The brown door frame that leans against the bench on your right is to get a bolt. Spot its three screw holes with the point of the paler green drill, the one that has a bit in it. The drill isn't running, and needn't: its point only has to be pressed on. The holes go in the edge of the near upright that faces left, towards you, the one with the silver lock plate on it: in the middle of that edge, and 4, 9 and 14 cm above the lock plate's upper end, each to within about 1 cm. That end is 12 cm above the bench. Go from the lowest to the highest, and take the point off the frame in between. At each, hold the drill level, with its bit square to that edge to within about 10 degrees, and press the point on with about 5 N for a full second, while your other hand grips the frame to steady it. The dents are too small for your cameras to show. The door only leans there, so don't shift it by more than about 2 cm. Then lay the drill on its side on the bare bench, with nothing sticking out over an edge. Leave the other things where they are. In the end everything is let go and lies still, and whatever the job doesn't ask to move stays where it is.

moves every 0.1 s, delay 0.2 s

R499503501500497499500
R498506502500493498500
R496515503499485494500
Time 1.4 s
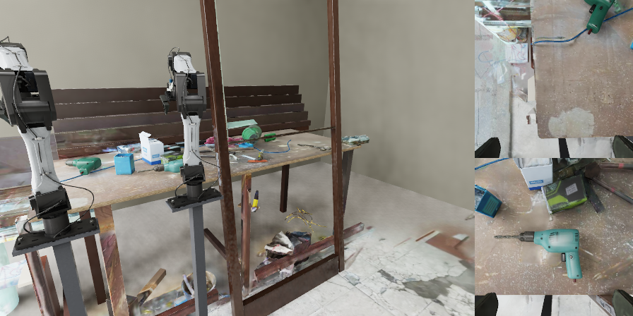C517 R427534540475588541587502549092 L318533470472586543587503550092

R494523506498477492500
R490531508497468489500
R488535508498461488500
R488536508498457488500
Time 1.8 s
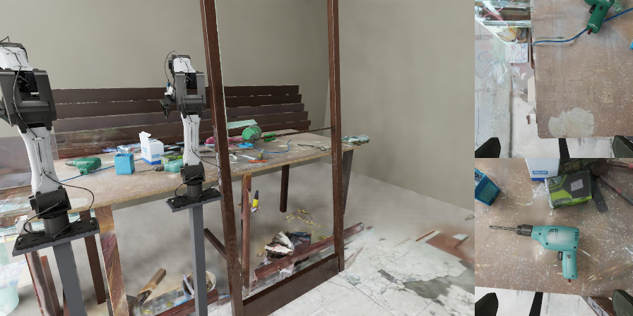C517 R426541541476591534577496564092 L318533470472586543587503550092

R488536508498455488500
R487536508498454488500
R487536508498454488500
R487536507499453487500
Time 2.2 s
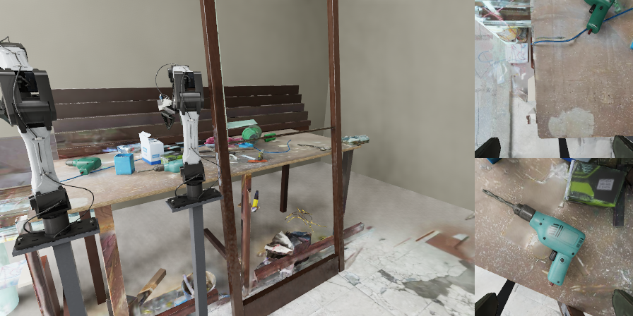C517 R424554543479596519544492589092 L318533470472586543587503550092

R488537508499453487500
R490538508499453486500
R491538508498454485500
R493535507498457486500
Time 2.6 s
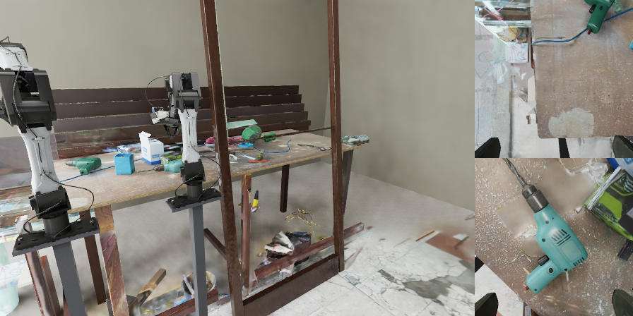C517 R421566545486599507499493600092 L318533470472586543587503550092

R494531508499461488500
R496521507500470491500
R497515505500477493500
R498508503500486496500
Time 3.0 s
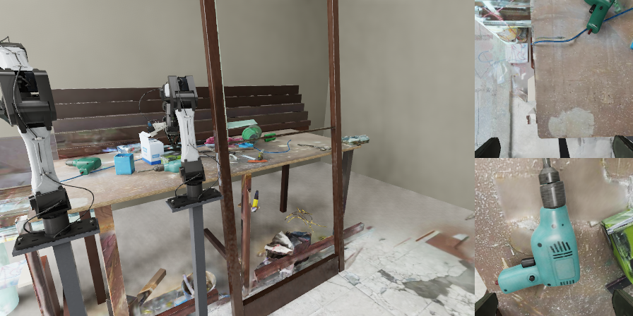C517 R420576546496600500464498593092 L318533470472586543587503550092

R498504502501492498500
R497502502501495499500
R497501501500497500500
R497501500
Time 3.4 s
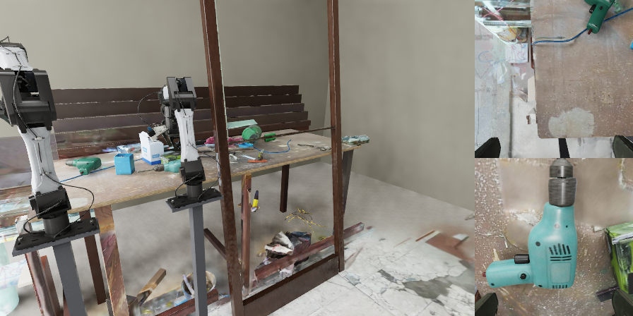C517 R421579547500600500452500588092 L318533470472586543587503550092

R497501500
R497501500
R497501500
R497501500
R497501500
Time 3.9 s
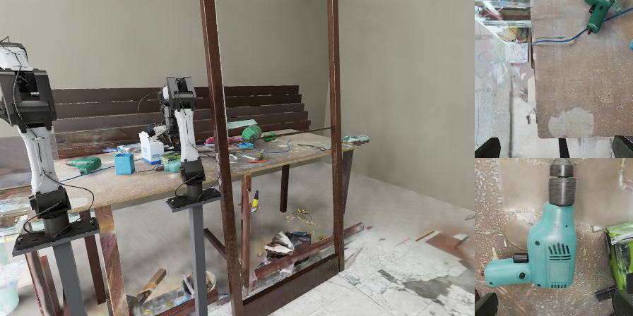C517 R421579547500600500450500587092 L318533470472586543587503550092

R498500500
hold
hold
hold
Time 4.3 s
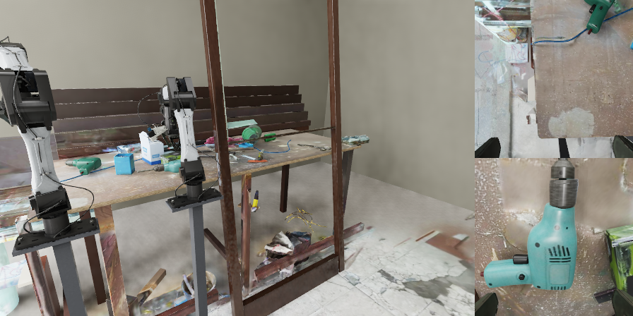C517 R420579546501600500450501586092 L318533470472586543587503550092

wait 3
R499511500
R500523499500501500500
R503537494
R505542491497502499500
R506541490497503499500
R505536491497503498500
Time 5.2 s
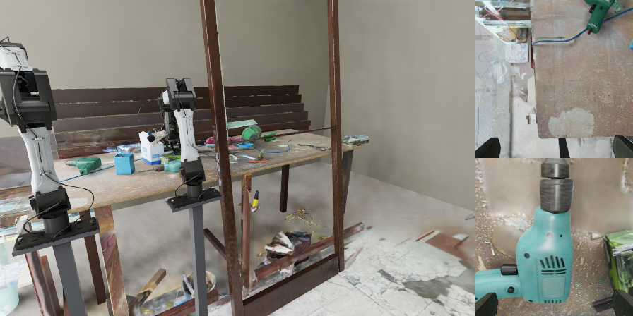C517 R420587548499600502450498586092 L318533470472586543587503550092

R505531492497503498500
R504526493498503499500
R504522493498502499500
R504516494498502499500
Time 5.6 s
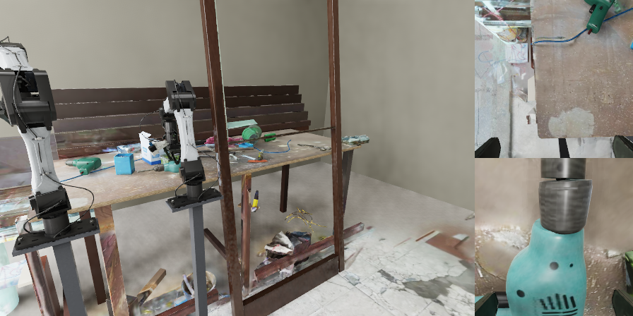C517 R420597547499600502450498587092 L318533470472586543587503550092

R504514494497502498500
R504514495498502499500
R504514495498502499500
R504514494498502499500
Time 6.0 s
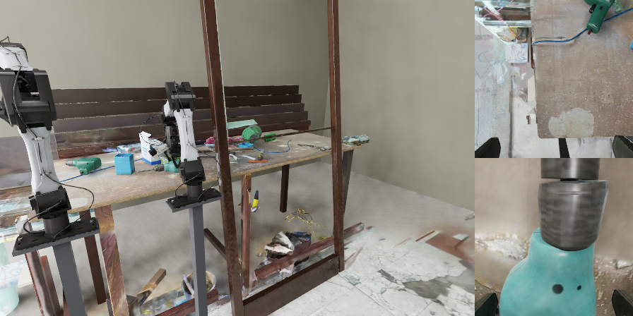C517 R420602547499600502450498587092 L318533470472586543587503550092

R504513494498502499500
R504512494498502499460
R504510494498502498460
R502507497499502499475
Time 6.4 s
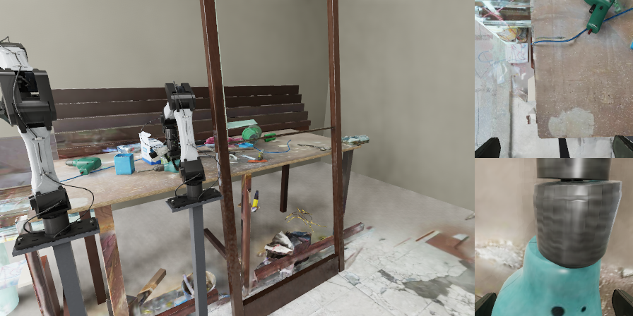C517 R421605546500600501450499587072 L318533470472586543587503550092

R502506497499502499477
R502506497499502499477
R502506498499502499476
R502506498
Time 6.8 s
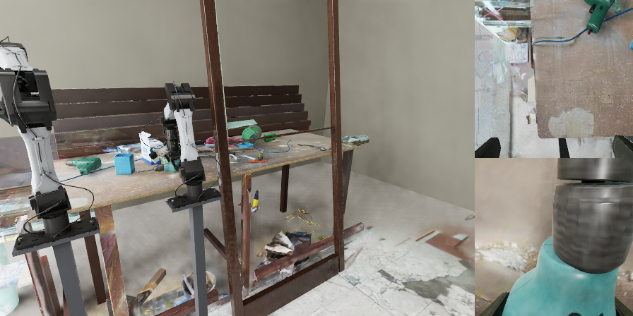C517 R421605546500600501451499587070 L318533470472586543587503550092

R502506498
R502506498
R502506498
R502501497
R503496496
R504482494
R505469493
R505455490500506500490
R502443495505511502490
R496438500511521503490
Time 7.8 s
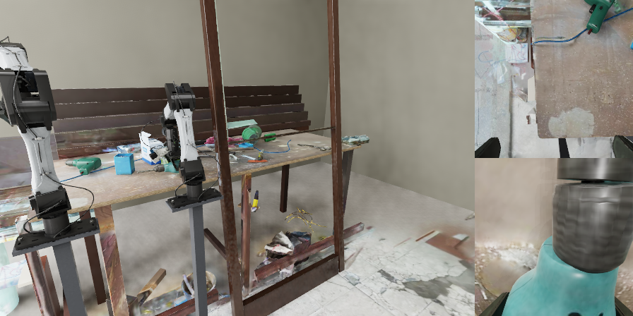C517 R422604541503600494452507587070 L318533470472586543587503550092

R494436499515529504490
R494442492514537503490
R496451486511543502490
R496459483510547502490
